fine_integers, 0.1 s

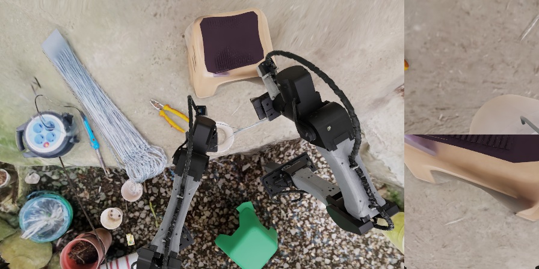R 304 -272 287, 48 0 -88, 1 -100 1, 83. L 294 -75 128, 20 -34 -92, -53 -83 19, 9. Camera 274 -43 982, 3 -2 -100, -50 -86 0
30403,-27216,28675,30384,195,7799,8349,29392,-7521,12823,27275,-7429,4128,924

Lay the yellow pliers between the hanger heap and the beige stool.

28384,-29030,30801,30549,492,7804,8362,29104,-10196,10429,27653,-7044,4476,0
